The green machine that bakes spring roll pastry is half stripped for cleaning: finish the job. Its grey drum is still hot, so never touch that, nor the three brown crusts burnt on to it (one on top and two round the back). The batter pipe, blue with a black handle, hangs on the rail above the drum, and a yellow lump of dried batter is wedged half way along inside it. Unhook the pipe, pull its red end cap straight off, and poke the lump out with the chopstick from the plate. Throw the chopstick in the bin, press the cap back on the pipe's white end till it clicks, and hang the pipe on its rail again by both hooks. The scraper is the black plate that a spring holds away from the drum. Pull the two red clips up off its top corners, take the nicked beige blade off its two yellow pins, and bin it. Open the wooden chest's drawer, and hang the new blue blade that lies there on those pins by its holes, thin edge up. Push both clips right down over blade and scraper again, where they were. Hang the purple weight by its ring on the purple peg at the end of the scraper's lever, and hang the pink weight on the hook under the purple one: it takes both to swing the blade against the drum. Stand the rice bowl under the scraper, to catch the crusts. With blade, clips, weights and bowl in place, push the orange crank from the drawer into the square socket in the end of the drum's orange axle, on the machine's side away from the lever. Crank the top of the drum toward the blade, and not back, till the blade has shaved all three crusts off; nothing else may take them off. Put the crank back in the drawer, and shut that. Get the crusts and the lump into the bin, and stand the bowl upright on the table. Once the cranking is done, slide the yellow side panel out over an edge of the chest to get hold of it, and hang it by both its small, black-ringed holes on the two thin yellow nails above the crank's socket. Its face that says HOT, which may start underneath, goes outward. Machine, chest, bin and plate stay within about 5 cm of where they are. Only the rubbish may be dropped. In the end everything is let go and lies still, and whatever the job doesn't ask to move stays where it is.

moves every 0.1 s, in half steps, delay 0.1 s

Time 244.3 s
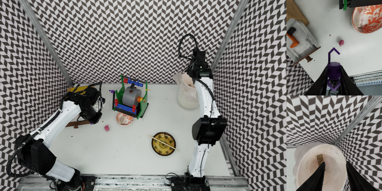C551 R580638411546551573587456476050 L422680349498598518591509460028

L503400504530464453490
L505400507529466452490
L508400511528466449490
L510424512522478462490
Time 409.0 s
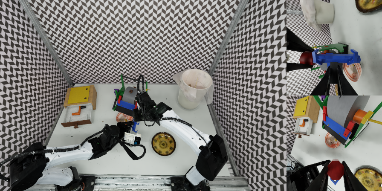C551 R482672350458581540590530532031 L476682345552537577480593469016

R499480506 L496508498
R499480506 L496508498
R500500500500500500490 L496510498
L496510498
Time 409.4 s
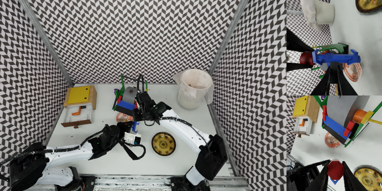C551 R483672350459582540590530532031 L477682345552537577480593469016

L496508498
L496510498
R500500500500500500522 L496510498
R500500500500500500522 L496508498
R500500500500500500520 L496508498
hold
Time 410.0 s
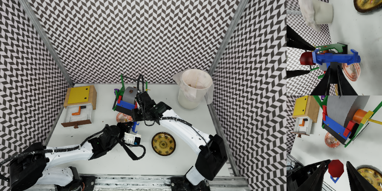C551 R483672350459582540590530532051 L476684345552539576478592468016

hold
L502496501
L502496501
L502494501
L504494502
L504492502
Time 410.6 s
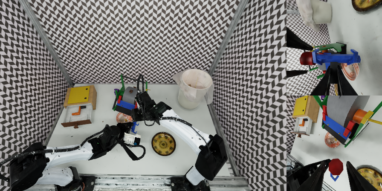C551 R483672350459582540590530532051 L476684345551539576478592468016

L504494502
L502496501
hold
hold
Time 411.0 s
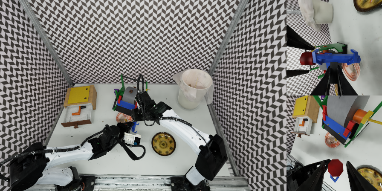C551 R483672350459582540590530532051 L476683345552538577479593469016

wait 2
R509474491
R521450481
R526432475
R530418472
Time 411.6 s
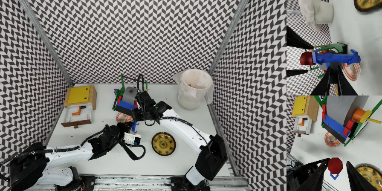C551 R483671349459583539590530531051 L476683345552538577479593469016

R532436476503506508493
R533458483502512514493
R538482488501522525500 L498496504497498496490
R539494493499530533500 L496490507493494492490
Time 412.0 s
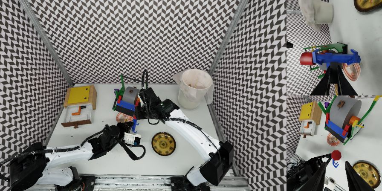C551 R487662347457580542590532530045 L476683345552538577479593469016

R537492498500536540500 L493478519485486481490
R530476506504538547500 L489464526477482470490
R527472509507538548500 L490448533472478462490
R526470511506538550500 L491440531471476456490
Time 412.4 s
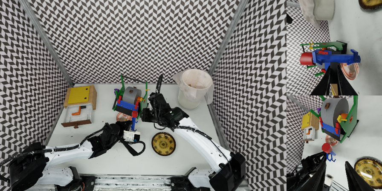C551 R495664345454575548588546514045 L474682348548540578487591461016

R526472511506538550500 L493440528470476453490
R528472512506540550500 L492442525470476453490
R529472510506540550500 L490446524469476455490
R530472511508540551500 L488446523469476455490
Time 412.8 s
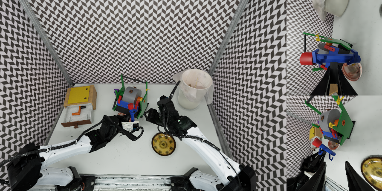C551 R500664345450564557578562499045 L472675354545540580512586450016

R532470512509540549500 L488444523470476453490
R534472513509540549500 L488444523470476453490
R538470514509542549500 L488444523470476453490
R539472515507542548500 L489444521470476453490
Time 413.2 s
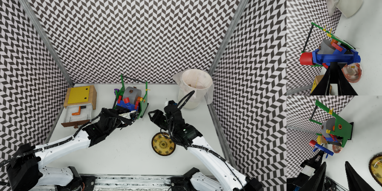C551 R504663345448553567562577487045 L470669359542542580536574443016

R542472514507544548500 L489448521470476453490
R543472513507544548500 L491454522470476453490
R546474512507544548500 L492462525469476455490
R547476513508544547500 L495468529468474457490
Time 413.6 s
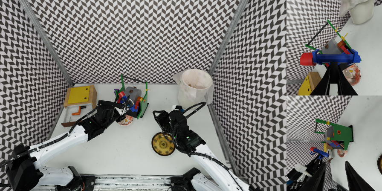C551 R509662346452543577542588477045 L467660364541541581559557442016

R549476513508544547500 L496474534465474458490
R550478512507544548500 L499476538465474458490
R551478510509546549500 L504482547464474460490
R552478508509546549500 L508490551464474460490
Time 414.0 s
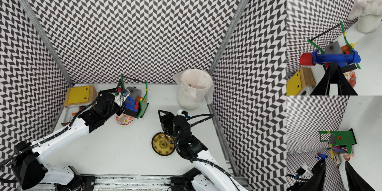C551 R515662347460534585519594472045 L466656371538544581576535445016

R538478508508534538500 L518504563464474464490
R528478507508524524500 L524514568462474468490
R515482505506514514500 L520514550470480476490
R512488504504510509500 L516514539474484480490
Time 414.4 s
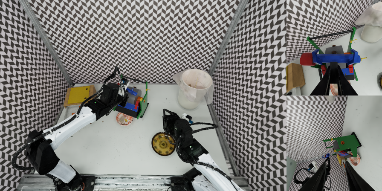C551 R520660348469527591501596472045 L469656383535550579587513453016

R508490502504506506500 L512512530476484481490
R506490501504506506500 L512504533483488485490
R504492500504504504500 L512506530489494490490
R504494500 L510510525491498496490
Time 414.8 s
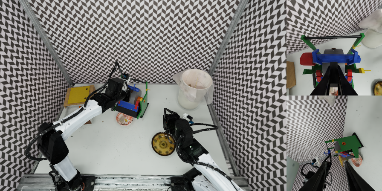C551 R521659348472525593497596473045 L472659389533555577592501460016

L512506524495500497490
L514502525
L510498516
L509496513
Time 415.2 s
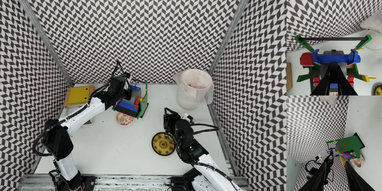C551 R522658348472524593496597474045 L473662393533556576592500460016

L506494514
L509494518
L508496520
L508498520
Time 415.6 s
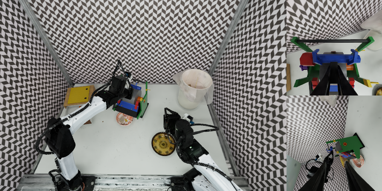C551 R522658348472524593496596474045 L474662395533556576592500460016

L506496514
L505494507
L504492504
L504490502
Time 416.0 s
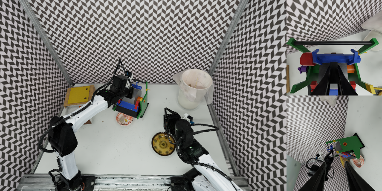C551 R522658348472524593496596474045 L475663396533556576592500460016

L504492502
L504492502
L502494501
hold
hold
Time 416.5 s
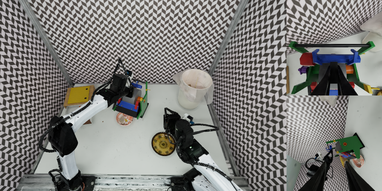C551 R522658348472524593496596474045 L475661397534556576592499460016

L498506499
hold
hold
hold
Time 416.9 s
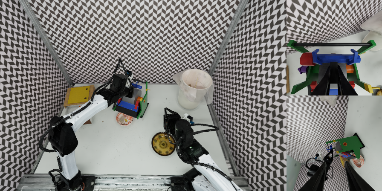C551 R521658348472524593496596474045 L475662397534557575592499460016

hold
L500500509
L501500516
L504500524502498501490
L507502526
L510502525503498499490
L509502522
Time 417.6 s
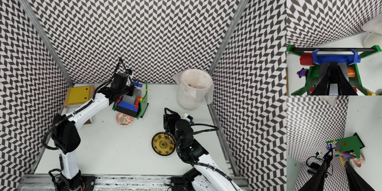C551 R521658348472524593496596474045 L476662400533556576592499460016

L505500516
L503496513
L501496507
L498496504
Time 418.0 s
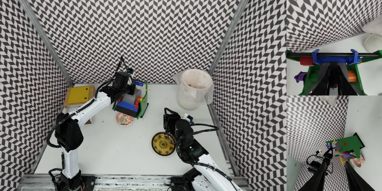C551 R521658348472524593496596474045 L477663403533556576592499461016

hold
L499504502
L499508502
L500514500498500504490
L499520502
L499522502
L500518500
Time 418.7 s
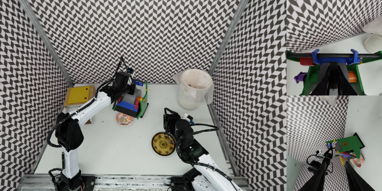C551 R521658348472524593496596474045 L477663403533556576592499461016

L498514499
L498514499
L498512499
L498514499
L498512499
L500510500
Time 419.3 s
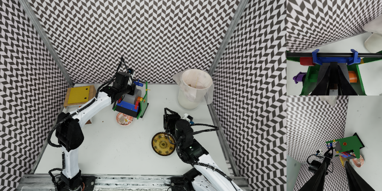C551 R521659348472524593496596474045 L477664403533556576592499461016

L498506499
L498506499
L498504499
L498504499
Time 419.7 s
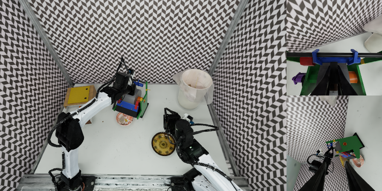C551 R521659348472524593496596474045 L477665403533556576592499461016

L498504499
L498504499
L498504499
L499504497
L499504497
L499504497
L499504497
L498504499
L498504499
L498504499
L499504497
L499504497
L498504499
L498504499
L498504499497498501521
L498504499497498501521
L498504499497500501518
hold
L505496503
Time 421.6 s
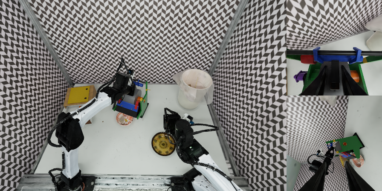C551 R521659348472524593496596474045 L476666403531557576592500462036

L506496501
L506496501
L506494501
L506494501
L505494503
L504494502
L504492502
L501490503
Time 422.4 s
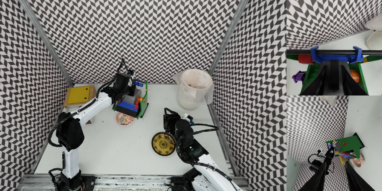C551 R521659348472524593496596474045 L477667403532558575592500461036

L501490503
L501490503
L501490503
L499492502
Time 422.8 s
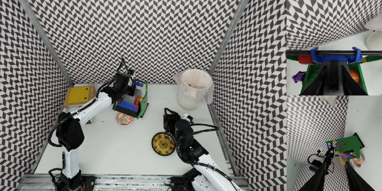C551 R521659348472524593496596474045 L477666403532558575592500461036

L499496502
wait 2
L495490488
L489482477
L479464453
L471446429
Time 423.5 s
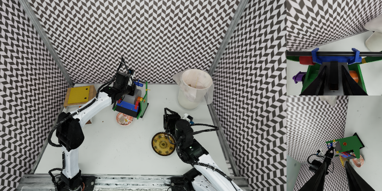C551 R521659348472524593496596474045 L476666402532558575592500461036

L446440421495488493511
L429442424488478487511
L443470444487480489506
L435506461479474489500
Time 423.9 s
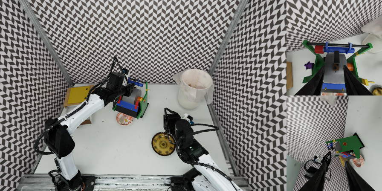C551 R521659348472524593496596474045 L471656394532556576593495464046

L425534471470466487500
L406546473465460485500
L399536469465456480500
L403522465469456478500
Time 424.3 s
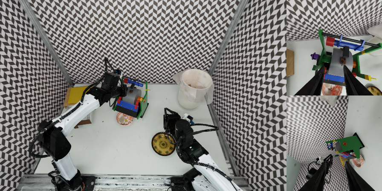C551 R521659348472524593496596474045 L461659393525563574597485480046

L409516463470456476500
L412520461468458475500
L412528461465458476500
L411532458463458475500
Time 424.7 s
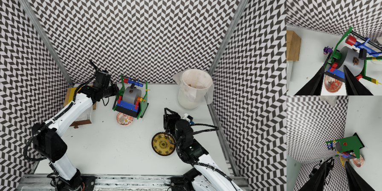C551 R521659348472524593496596474045 L447661391517569570596472504046

L415532455463458475500
L418530454465458476500
L420526455466458474500
L420526453466458474500
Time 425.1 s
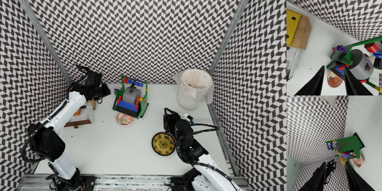C551 R521659348472524593496596474045 L434666390511577562588463529046

L420526453466458474500
L422528454466460474500
L426530456466460474500
L428534460467460472500
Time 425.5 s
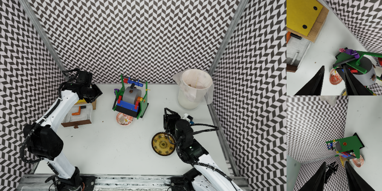C551 R521659348472524593496596474045 L420670387509584554574459552046

L430540461466460474500
L434548462464460473500
L434556462462460472500
L436558463461460471500
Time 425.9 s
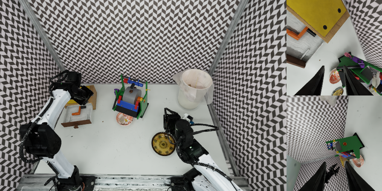C551 R521659348472524593496596474045 L407675384509589545556458571046

L434556462462460472500
L436552463462460472500
L439552461462462472500
L439550461462462470500
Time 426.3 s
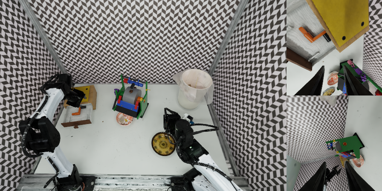C551 R521659348472524593496596474045 L394682383512593536533463586046

L440552459462460470500
L466538461469472478500
L475534461469474478500
L479528461471476479500
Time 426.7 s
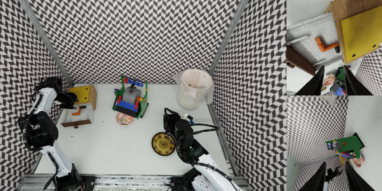C551 R521659348472524593496596474045 L382689381516595527512470595046

L477528466471476479500
L483528462473482482500
L488526461474484485500
L497520461476486486500
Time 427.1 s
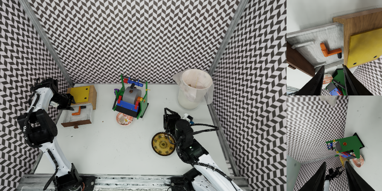C551 R521659348472524593496596474045 L376692380520595523501476597046

L496518464477486484500
L493518465479486485500
L494520463478488487500
L500520464478490487500
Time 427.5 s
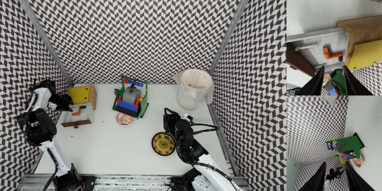C551 R521659348472524593496596474045 L373694380522595521494479598046

L501516467478490487500
L501516467478490487500
L505514464479492487500
L511512465481494488500
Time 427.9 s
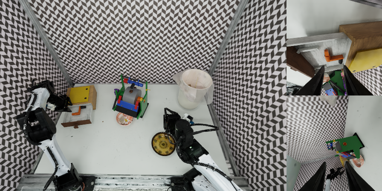C551 R521659348472524593496596474045 L371695380524595520490482598046

L515510465482496491500
L516508468482496491500
L516508468482498491500
L516508468482498491500
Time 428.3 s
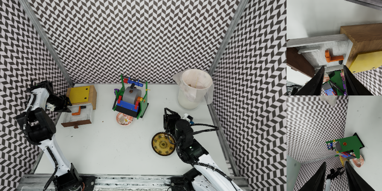C551 R521659348472524593496596474045 L371695379525595519489483598046

L514508471486498493500
L512506477489498495500
L508504484493498496500
L505504489
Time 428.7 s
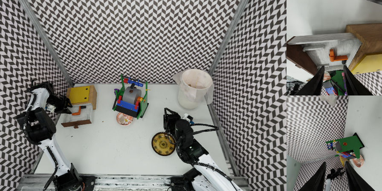C551 R521659348472524593496596474045 L372696376527595514487489599046

L504504493
L503504495
L502502496
hold
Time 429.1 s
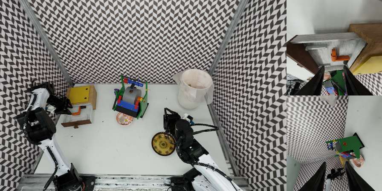C551 R521659348472524593496596474045 L373697375528595512487491599046

hold
L499496502
L499496502
L504508502
L507520499
L510530503
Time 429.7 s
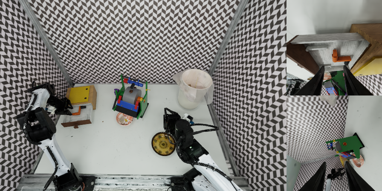C551 R521659348472524593496596474045 L373699373529595510486494599046

L508526511508498502500
L502508519512498504500
L503504521512500504500
L504500524513500506500
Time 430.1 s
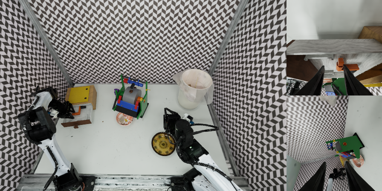C551 R521659348472524593496596474045 L374705372530595509485496599046

L508504520509502504500
L505500516509502504500
L503496517509502504500
L502500514507500504500
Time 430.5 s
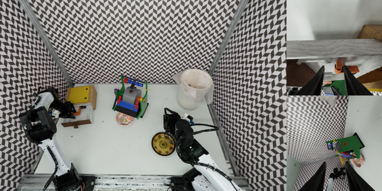C551 R521659348472524593496596474045 L375707374529595510485494599046

L504504513507500504500
L506508514507500504500
L506504514507502504500
L504502513507502504500
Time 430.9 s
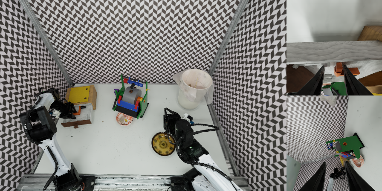C551 R521659348472524593496596474045 L375708374529595511484493599046

L504502513505502503500
L504502513505502503500
L504502513505502503500
L504502513505504503500
L504502513505504503500
L504502511
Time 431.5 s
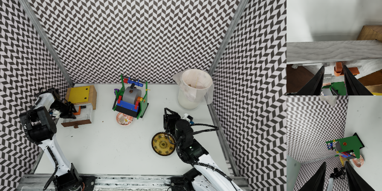C551 R521659348472524593496596474045 L375708374528595512484492598046

L504502506
L504502506
L502502505502502501460
L503502504502502501460
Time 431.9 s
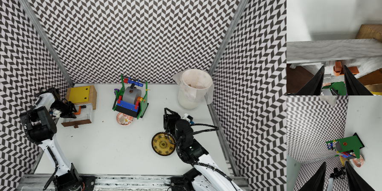C551 R521659348472524593496596474045 L376708375528595513485491598037

L500502500500500500474
L497500496500500500483
L497502496498500499483
L497502496498500499483
